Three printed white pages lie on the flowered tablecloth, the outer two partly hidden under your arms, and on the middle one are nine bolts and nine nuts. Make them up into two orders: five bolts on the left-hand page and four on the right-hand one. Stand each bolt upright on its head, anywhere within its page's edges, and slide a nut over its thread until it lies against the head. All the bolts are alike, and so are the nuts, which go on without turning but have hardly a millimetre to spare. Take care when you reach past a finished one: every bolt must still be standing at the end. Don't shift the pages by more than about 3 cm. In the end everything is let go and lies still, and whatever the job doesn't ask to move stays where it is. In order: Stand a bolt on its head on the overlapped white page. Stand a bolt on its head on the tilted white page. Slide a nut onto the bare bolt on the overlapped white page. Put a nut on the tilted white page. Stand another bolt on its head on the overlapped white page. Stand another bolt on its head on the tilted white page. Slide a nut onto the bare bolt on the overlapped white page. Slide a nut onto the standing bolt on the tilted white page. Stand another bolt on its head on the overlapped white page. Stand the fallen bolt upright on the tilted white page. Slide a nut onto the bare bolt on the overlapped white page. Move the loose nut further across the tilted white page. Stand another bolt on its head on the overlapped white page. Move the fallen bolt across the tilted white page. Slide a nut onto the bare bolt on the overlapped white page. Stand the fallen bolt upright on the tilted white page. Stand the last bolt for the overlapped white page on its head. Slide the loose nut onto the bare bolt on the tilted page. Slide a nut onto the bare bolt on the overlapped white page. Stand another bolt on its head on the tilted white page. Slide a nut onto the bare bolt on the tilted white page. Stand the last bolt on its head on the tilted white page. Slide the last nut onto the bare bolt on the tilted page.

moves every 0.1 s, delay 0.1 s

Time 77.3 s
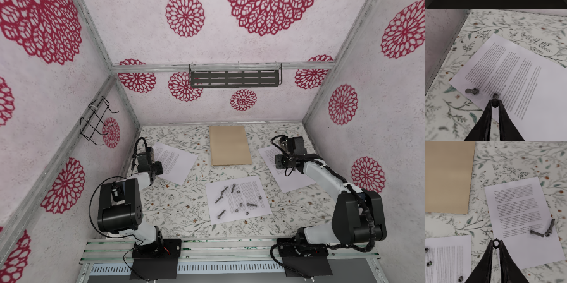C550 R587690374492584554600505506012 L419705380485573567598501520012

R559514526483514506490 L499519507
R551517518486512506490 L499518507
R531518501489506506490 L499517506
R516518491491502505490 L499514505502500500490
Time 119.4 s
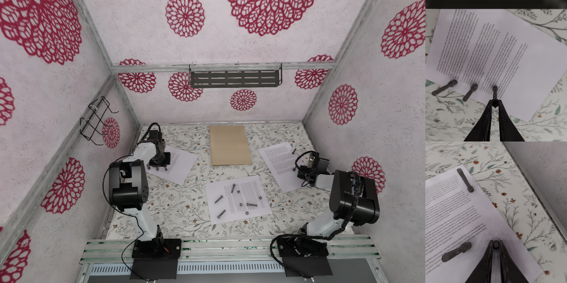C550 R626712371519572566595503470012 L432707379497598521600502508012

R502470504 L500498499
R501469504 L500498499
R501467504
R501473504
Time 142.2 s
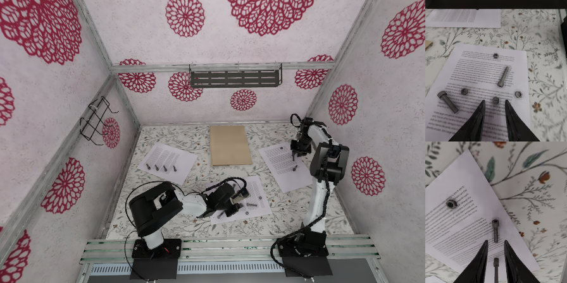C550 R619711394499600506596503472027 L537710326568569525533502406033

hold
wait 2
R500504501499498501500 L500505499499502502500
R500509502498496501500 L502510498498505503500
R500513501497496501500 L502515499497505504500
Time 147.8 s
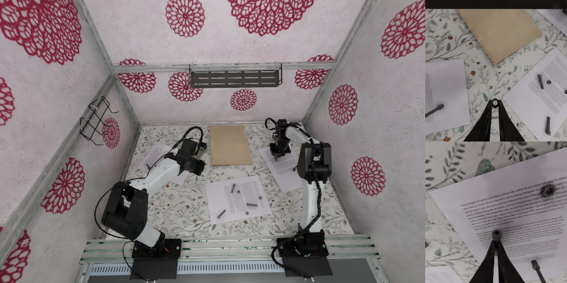C550 R591713393496600502600504501006 L484692369529587539587492452012

R501510500 L427506544489471505490
R501510499 L434508536491475504490
R501507499 L442511527493479503490
R501505499 L462512510494487502490
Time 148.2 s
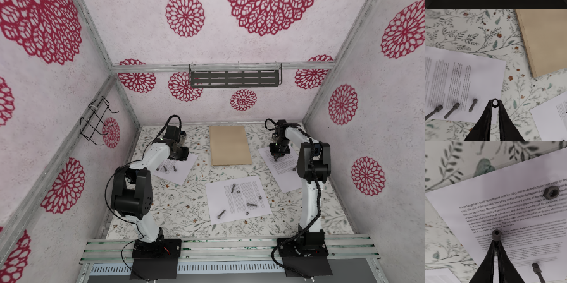C550 R591715393496600502600504501006 L459694386515591538598492482012

R501505498 L477511499496493502490
R501505498 L487511492496496504490
R501505498 L490513489495497505490
R501504498 L490515486494497506490
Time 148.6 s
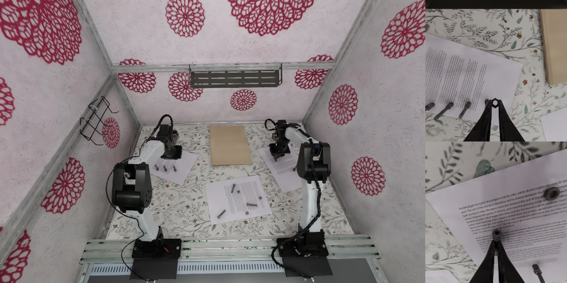C550 R591715393496600502600504501006 L451697388511593536599492491012

R500502499 L490518484492498507490
L491516486493498506490
L494513488494499504490
L495510489495499503490
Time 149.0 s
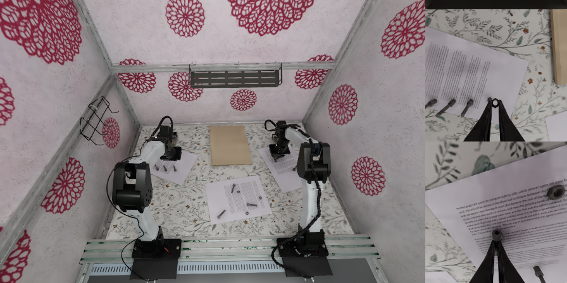C550 R591716393496600502600504501006 L449700387507594534600495492012

L496509489496499503490
L496508490496499503490
L496508490496499503490
L497506492497500502490
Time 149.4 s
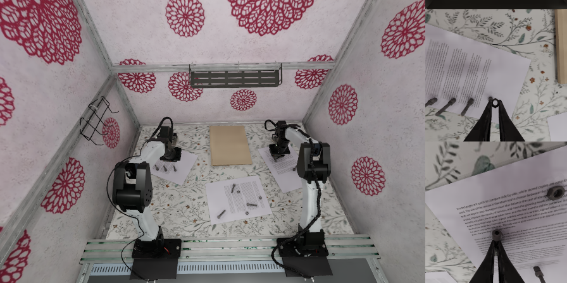C550 R591716393496600502600504501006 L448701386506594532600496493012

L499504494
L500502497
hold
hold
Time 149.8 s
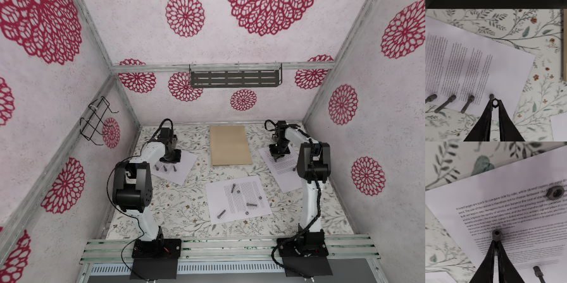C550 R591716393497600502600503501006 L448702384505595530600497493012

hold
L498501497499500501490
L495505493497499503490
L494507490496499504490
L494508489496499504490
L496506491496499503490
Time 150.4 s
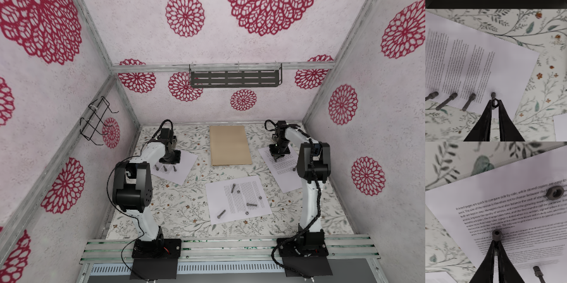C550 R591716393497600502600503501006 L446704382502596528600500494012

L497504493497500501490
L498502496
L499501497
L500501498
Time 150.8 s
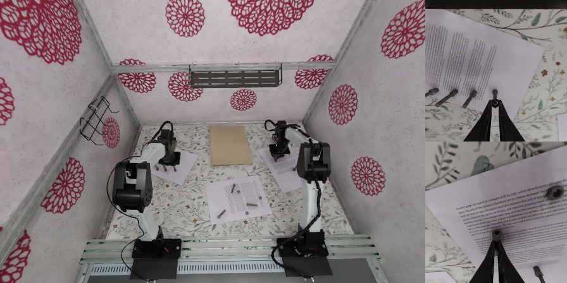C550 R591716393497600502600503501006 L446705381500597525600501495012

L500501498
L500501498
L500501498
hold
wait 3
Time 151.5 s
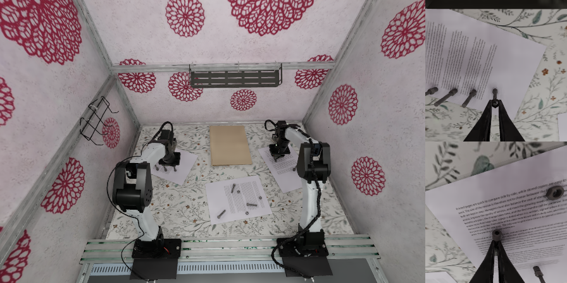C550 R591716393497600502600503501006 L446705380500597524600501494012

hold
L500501498499500500490
L500502495498500500490
L500502494497500500490
L500502493
L500501496
L500500497
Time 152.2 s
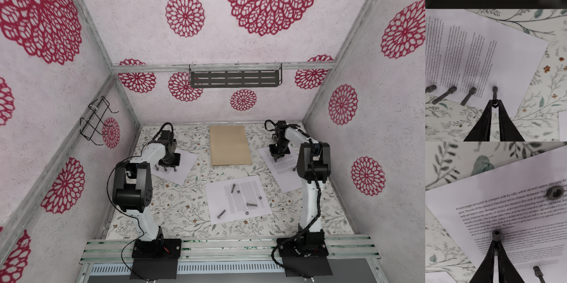C550 R591716393497600502600503501006 L445706378500598522600501494012

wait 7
L500498501
L500498501
L500498501
L500498501
L500498501
hold
L500498501
L500498501
hold
hold
hold
hold
hold
R500500500499500500519 L500498504509500499490
R500500500499500500519 L500496507518500498490
